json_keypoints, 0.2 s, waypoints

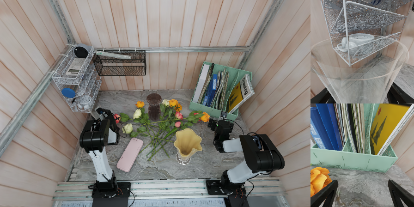R 371 -366 95, 85 -41 -32, -39 -91 13, 92. L 421 440 126, 70 72 -2, 72 -70 0, 77. Camera -130 68 895, 63 -1 -77, -2 -100 -1
{"right": {"points": [268.7, -316.8, 132.9, 393.2, -314.9, 87.5, 349.4, -417.4, 102.2]}, "left": {"points": [336.7, 354.0, 128.5, 455.3, 405.8, 126.0, 385.9, 473.7, 126.4]}}

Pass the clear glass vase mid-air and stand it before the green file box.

{"left": {"points": [337.1, 357.0, 125.1, 452.1, 411.3, 121.7, 392.6, 471.5, 122.6]}}
